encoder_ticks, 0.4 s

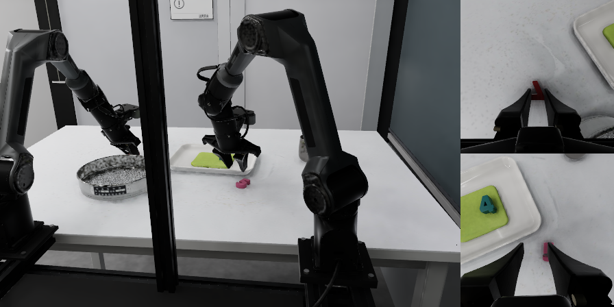R joints 43 112 -66 -30 41 92, 339 -97 50, 37 -17 -91, -44 -90 -1, 39. L joints 1 123 -74 -40 26 57, 475 247 20, 43 -26 -87, -52 -85 0, 25. Camera -580 -208 442, 92 13 -36, 13 -99 -1
2538,3320,1296,1701,2520,3090,39,2058,3452,1206,1595,2345,2697,25

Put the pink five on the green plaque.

2550,3300,1334,1686,2530,3148,40,2058,3452,1206,1595,2345,2697,0
